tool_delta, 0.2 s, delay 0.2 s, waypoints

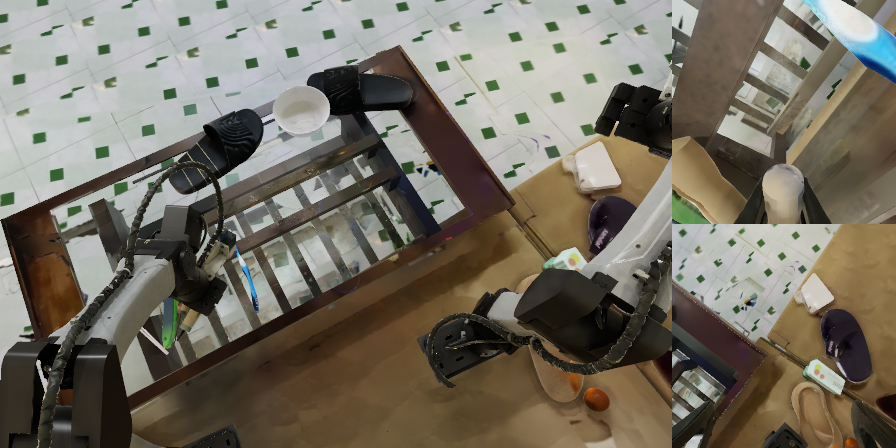R 415 543 340, 18 89 43, 91 1 -41, 93. L -244 845 175, 0 100 0, 88 0 -47, 22. Camera 860, 0 94 35, 100 0 0

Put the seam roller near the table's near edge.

R500500500500500501500 L507500498500499500478
